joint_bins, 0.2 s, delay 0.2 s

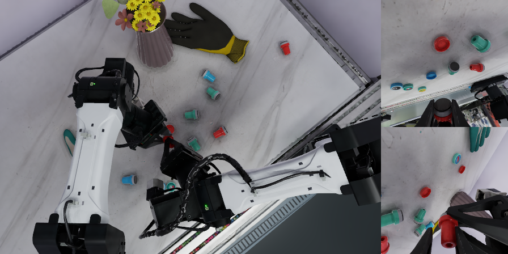R joints 70 102 63 -37 50 -41, 235 -20 103, 77 -12 -62, 63 31 72, 30. L joints -38 133 116 -84 29 -35, 269 -15 97, -42 -29 -86, 5 -95 29, 24. Camera 151 -5 773, 14 -11 -98, -61 -79 0

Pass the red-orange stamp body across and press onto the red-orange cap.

128 128 127 131 129 127 12 128 128 128 128 128 128 34
